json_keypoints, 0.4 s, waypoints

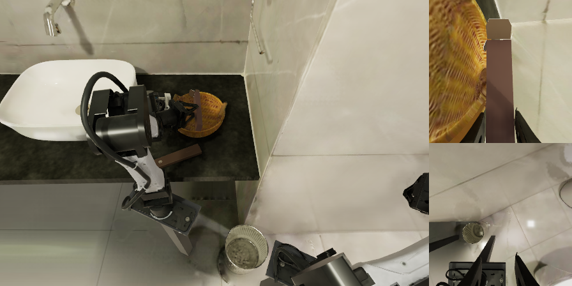R 173 -310 267, 49 0 -87, 0 -100 0, 35. L 327 282 93, 86 -42 -30, 24 -17 95, 32. Camera -146 -15 705, 51 24 -83, 41 -91 0
{"right": {"points": [114.3, -310.6, 371.6, 173.4, -282.6, 267.3, 173.6, -337.6, 267.1]}, "left": {"points": [223.6, 332.7, 128.7, 332.8, 277.6, 118.0, 320.3, 286.7, 68.6]}}

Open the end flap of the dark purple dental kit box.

{"right": {"points": [114.1, -310.6, 371.3, 173.4, -282.9, 267.0, 173.6, -337.4, 266.9]}, "left": {"points": [244.8, 345.5, 197.1, 340.1, 281.9, 154.6, 310.7, 277.6, 119.8]}}
